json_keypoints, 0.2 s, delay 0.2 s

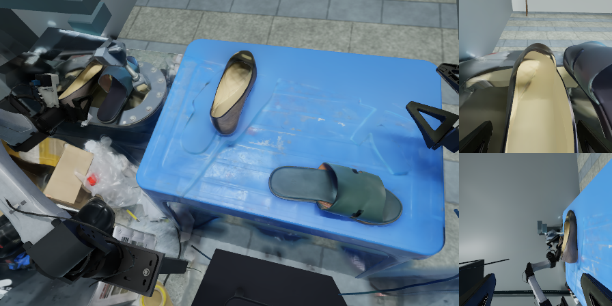R 374 -188 317, 54 84 -1, -2 0 -100, 91. L 403 673 61, 92 -5 -38, -4 -100 3, 92. Camera 59 -2 708, 35 22 -91, 25 -96 -13
{"right": {"points": [308.7, -288.6, 318.8, 374.6, -187.5, 373.0, 372.5, -187.8, 261.7]}, "left": {"points": [292.2, 678.5, 106.5, 400.9, 617.3, 62.4, 405.3, 728.7, 59.5]}}

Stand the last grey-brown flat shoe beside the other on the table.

{"right": {"points": [308.7, -288.6, 318.7, 374.5, -187.5, 373.4, 372.7, -187.8, 261.3]}, "left": {"points": [292.3, 678.6, 106.5, 402.2, 648.4, 61.5, 404.1, 698.2, 60.3]}}
